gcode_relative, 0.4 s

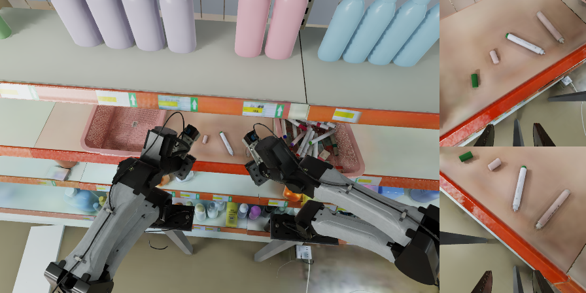R 165 -50 117, 47 40 -79, 65 -76 0, 40. L 159 152 138, 57 -33 -75, -52 -85 -1, 39. Camera -180 34 844, 48 3 -88, 9 -100 1

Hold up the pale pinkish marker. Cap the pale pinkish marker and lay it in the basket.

T1 G91 G1 X0.2 Y0.0 Z-0.4 A0.0 B0.0 C0.0 S39.0
T2 G91 G1 X11.9 Y6.6 Z-8.7 A0.1 B0.4 C3.5 S38.3
